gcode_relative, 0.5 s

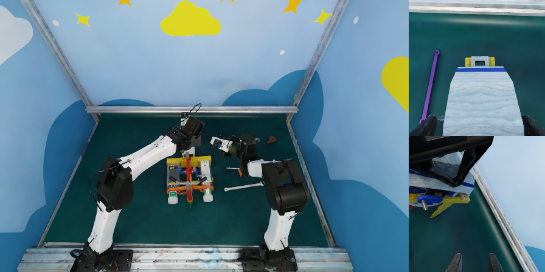R 474 -130 134, 70 68 -22, 61 -40 68, 26. L 480 15 148, 72 6 -70, 7 -100 -1, 85. Camera -99 -61 871, 63 -1 -78, -1 -100 0

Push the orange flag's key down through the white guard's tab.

T1 G91 G1 X16.4 Y-18.7 Z-5.5 A7.1 B17.1 C-6.6 S25.9
T2 G91 G1 X3.8 Y-11.0 Z36.6 A-7.3 B3.4 C-8.3 S76.2
